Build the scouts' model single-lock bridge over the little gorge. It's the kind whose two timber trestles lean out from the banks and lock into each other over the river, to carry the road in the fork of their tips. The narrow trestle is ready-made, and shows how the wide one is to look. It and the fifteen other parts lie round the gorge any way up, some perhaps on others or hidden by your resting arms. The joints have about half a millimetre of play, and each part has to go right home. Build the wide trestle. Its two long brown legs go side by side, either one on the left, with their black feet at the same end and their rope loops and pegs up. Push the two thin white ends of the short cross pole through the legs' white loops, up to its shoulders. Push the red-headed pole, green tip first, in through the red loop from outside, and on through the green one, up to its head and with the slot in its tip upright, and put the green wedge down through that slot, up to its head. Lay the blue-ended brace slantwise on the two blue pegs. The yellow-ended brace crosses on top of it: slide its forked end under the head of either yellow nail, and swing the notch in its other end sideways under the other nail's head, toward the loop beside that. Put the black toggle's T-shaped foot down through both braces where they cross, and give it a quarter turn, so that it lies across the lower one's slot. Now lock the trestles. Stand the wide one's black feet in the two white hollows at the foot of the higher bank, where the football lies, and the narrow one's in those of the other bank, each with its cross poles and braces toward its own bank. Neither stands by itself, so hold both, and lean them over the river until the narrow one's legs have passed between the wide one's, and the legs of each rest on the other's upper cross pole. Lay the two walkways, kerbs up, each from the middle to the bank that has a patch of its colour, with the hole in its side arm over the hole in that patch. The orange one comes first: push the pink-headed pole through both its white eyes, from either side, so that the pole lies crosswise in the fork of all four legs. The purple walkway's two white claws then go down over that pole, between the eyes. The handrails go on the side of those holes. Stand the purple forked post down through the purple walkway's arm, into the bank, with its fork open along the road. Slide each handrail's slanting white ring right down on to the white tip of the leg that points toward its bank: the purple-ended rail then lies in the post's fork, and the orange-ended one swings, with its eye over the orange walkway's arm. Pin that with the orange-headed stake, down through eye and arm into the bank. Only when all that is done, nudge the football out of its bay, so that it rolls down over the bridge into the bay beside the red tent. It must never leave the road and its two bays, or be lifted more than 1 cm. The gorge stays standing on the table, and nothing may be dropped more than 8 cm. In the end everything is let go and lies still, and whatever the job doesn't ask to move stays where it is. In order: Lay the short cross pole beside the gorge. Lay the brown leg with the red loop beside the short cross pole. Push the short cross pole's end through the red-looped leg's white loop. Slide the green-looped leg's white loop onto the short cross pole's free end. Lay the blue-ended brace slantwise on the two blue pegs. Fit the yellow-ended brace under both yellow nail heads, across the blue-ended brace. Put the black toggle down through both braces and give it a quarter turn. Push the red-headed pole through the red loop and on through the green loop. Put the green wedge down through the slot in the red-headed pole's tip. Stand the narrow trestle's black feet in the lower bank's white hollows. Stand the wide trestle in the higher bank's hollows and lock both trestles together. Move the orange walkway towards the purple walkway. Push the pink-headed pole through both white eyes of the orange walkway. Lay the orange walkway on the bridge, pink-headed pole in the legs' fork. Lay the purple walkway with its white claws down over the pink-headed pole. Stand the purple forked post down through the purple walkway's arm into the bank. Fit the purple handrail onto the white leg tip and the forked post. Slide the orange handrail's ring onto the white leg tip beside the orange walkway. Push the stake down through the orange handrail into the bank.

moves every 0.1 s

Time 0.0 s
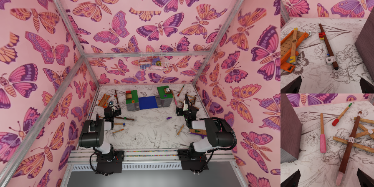C551 R593708375500547588600508496092 L437707377502541591600499498092

R498482500500500500489 L502482500500500500489
R496464501500499500489 L504465501500501500489
R490443493492498499482 L510443493491501500483
R484429488483497498488 L516432485482500500488
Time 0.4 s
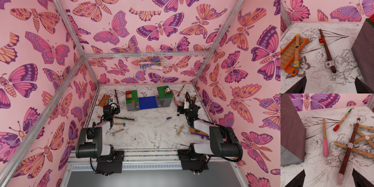C551 R591695375499547588600507498073 L438693377502541591600500497073

R480435476470497497482 L520437471469500500483
R481455463459498496488 L520456458458499499488
R484473452452499496483 L517480450449497500483
R485476446450500495489 L517487445445497501488
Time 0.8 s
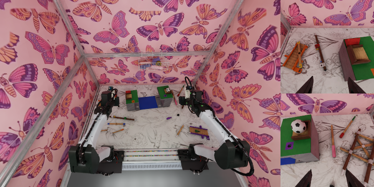C551 R583668374496565576600505502052 L446666374505560580600498495051

R489475447455500495483 L514486446450497501483
R492477449460500495488 L510487447455497502489
R497487451466501496489 L504494448463496502490
R499490456471502496494 L502495453469497502495
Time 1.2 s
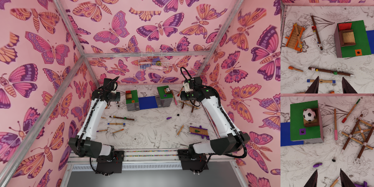C551 R578655366497584554600502503035 L451655365505583556600496497034

R501498464479502497500 L499502463478497502500
R503502473486502498500 L497506473485498502500
R504506480490502498500 L498509481489498502500
R503504487494501499500 L498507487493499501500
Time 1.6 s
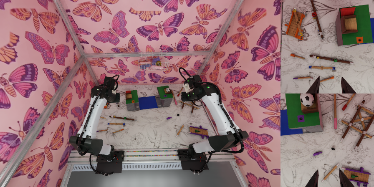C551 R578655360498590543600501502033 L451655359503589545600497499033

R502501491496501499500 L499504492495499501500
R502500493497501499500 L499502494496499501500
R501499495 L500502496
R501498498 L500501498
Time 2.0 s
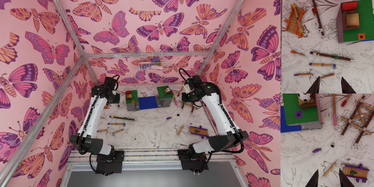C551 R579655358499591541600500501033 L451656357502591542600498499033

R500499500
hold
hold
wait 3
R502513494497505503500 L493513505497496500500
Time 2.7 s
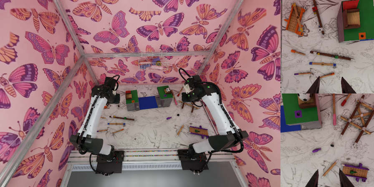C551 R579655358500592540600500501033 L451656357502591541600498500033

R504527488494511505500 L485527510493491500500
R505546476489518507500 L482543522491488499500
R504554467487524509500 L481554533490487499500
R504555461488528510500 L484558543493488499500
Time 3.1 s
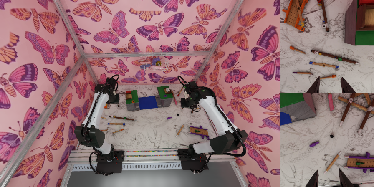C551 R580670350502596526599502485033 L446668363498595530599499510033

R503555458488531510500 L485557549496489499500
R503557457489532509500 L485553553499490499500
R502558458488532508500 L484549556501490499500
R502558462489529507500 L484548557502491499500
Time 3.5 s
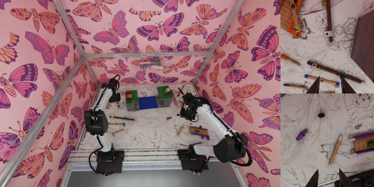C551 R582689336502599511590502456033 L442687378496597523598500520033

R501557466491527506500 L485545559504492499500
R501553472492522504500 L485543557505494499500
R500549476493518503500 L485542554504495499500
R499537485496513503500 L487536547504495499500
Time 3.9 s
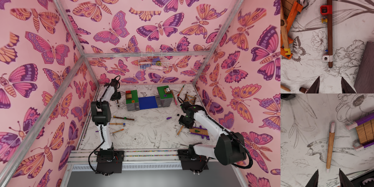C551 R582705327502600501579499439033 L439703395495597523597499526033

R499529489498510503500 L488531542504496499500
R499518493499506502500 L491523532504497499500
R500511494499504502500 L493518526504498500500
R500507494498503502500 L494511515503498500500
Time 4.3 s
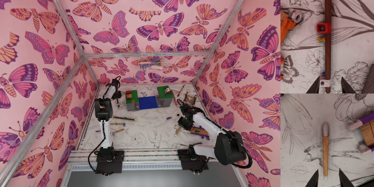C551 R582710327501600502576501435033 L437711404495597525596498527033

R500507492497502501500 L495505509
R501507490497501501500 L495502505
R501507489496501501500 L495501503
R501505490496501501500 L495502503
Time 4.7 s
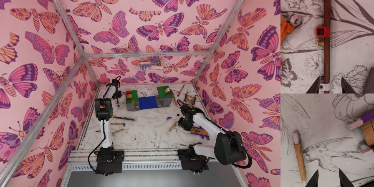C551 R582711326500600501575501434033 L437712406495596526596498528033

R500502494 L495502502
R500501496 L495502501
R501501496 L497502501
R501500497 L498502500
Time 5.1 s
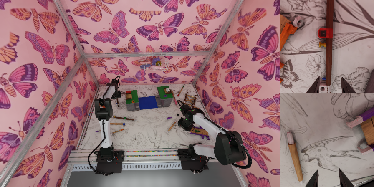C551 R582711325499600500574501433033 L436712406494596527596498529033

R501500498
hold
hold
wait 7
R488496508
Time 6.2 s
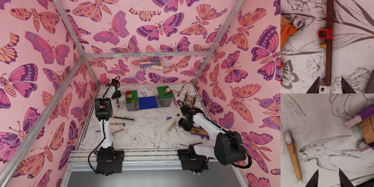C551 R582712325500600499574500433033 L436712406494596527596498529033

R477492515501500500500
R473490519
R472489522504503501500
R475491518503505501500
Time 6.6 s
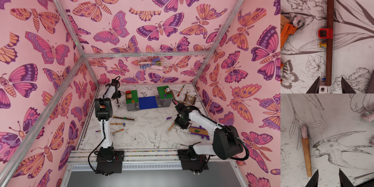C551 R575710329500600498575499434033 L436712406494596527596498529033

R477493515502505500500
R479494514502504500500
R482494513503504501500
R486497510503503501500
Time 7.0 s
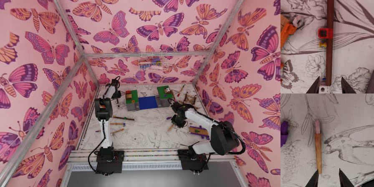C551 R569710331500600498574499432033 L436712406494596527596498529033

R489500509503503501500
R489502510502503501500
R488503510502502500500
R487503510503502501500
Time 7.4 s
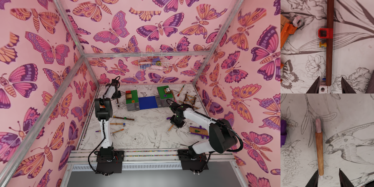C551 R567712331501600496572497431033 L436712406494596527596498529033

R488500511504501501500
R491498511504501501500
R493497510503501501500
R494497509503501501500
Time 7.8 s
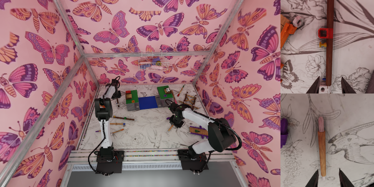C551 R566712331501600497572497430033 L436712406494596527596498529033

R494496509504501501500
R494496509504500501500
R495496508503500501500
R497498506
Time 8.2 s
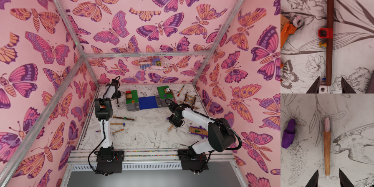C551 R565711333499600499572500430033 L436712406494596527596498529033

R499499503
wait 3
R503507498 L499508500499500499500
R505514497498501499500 L498516499498500499500
R505520497 L497521501
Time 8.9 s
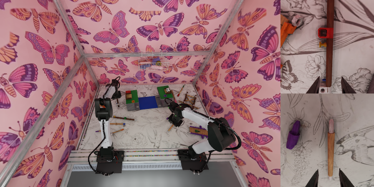C551 R564712334499600500571501430033 L436714406494596526596498529033

R505523495 L496523503
R504521495 L496520505
R503514497 L498512505
R503512497500500500500 L499508505
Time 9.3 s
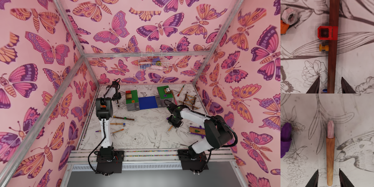C551 R564717334500600499571500430033 L435720406494597524595499530033

R504512496 L499507506
R504513495 L499510505
R504514495 L499511505
R503513496 L499509506
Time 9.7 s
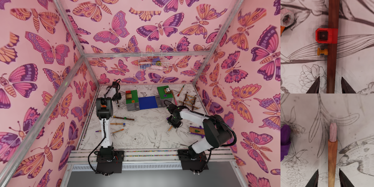C551 R564719335499600500571501430033 L435722407494597524595499530033

R503512496500499500500 L499507507502501499500
R503509496 L499503507
R504507495 L499502506
R504505495 L499502503
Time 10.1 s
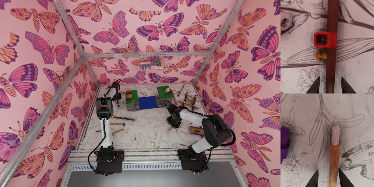C551 R564721335499600501571502430033 L435723408494596526595498530033

R504505494 L499502502
R504505493 L499503501
R505505493 L499503501
R504504494 L499503501
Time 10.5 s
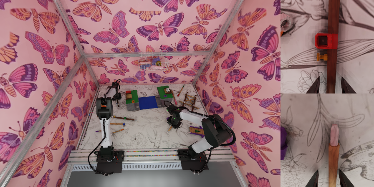C551 R564721335499600501571502430033 L434723409494596526596498529033

R503503495
R503503495
R503503496
R503503496
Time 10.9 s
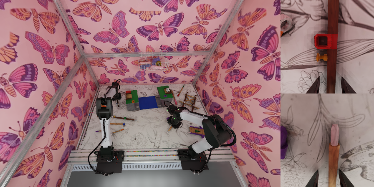C551 R564721335498600502572503430033 L434723409494596526596498529033

R503503496
R503503496
R503503496
R503503496
R503503496
R503503496
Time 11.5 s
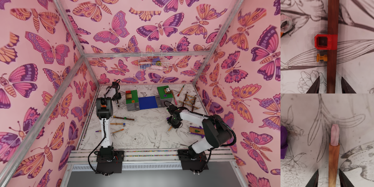C551 R564721335498600502572503431033 L434723409494596527596497529033

R503503496498501499467 L500501500499500500466
R503503496498501499467 L500501500499500500466
R500502499499500500486 L502501499499500500487
R499502499499500500489 L503501498499500500488
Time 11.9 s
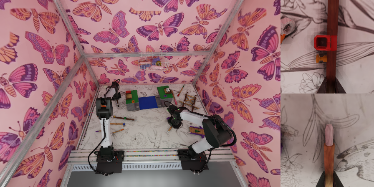C551 R565721334500600501572501430011 L433723409494596527596498529012

R499502499499500500489 L503501498499500500488
R499502500499500500489 L503501498499500500488
R498494502500501501490 L502491500500500500490
R497486505502501502490 L501480502502500500490
R497477504 L501472501
R498469503501500501490 L501465500
R497465504501500501490 L500463500501500500490
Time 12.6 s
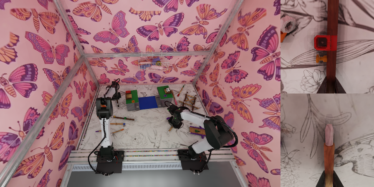C551 R566718333500600499572500430011 L434721409495597525596498529012

R497465503500500501490 L500462499501500500490
R498474501 L500467500
R498481501 L500475498
R497486502 L500479498
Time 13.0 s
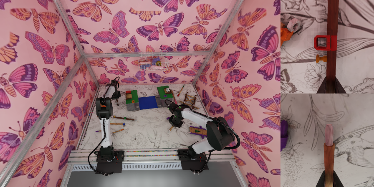C551 R566714332501600497572497430011 L434718408495597523596498529012

R496486505503500502490 L500479501
R495486507503500502490 L500479503504499501490
R495487508504500502490 L499479504504499501490
R495489507503500502490 L499479504504500501490
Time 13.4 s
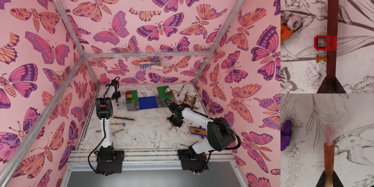C551 R566712333501600499572499430011 L434717408495597522596498529012

R496493504 L499480504504500501490
R498497501 L500484503504500500490
L500486502503500500490
L500489502
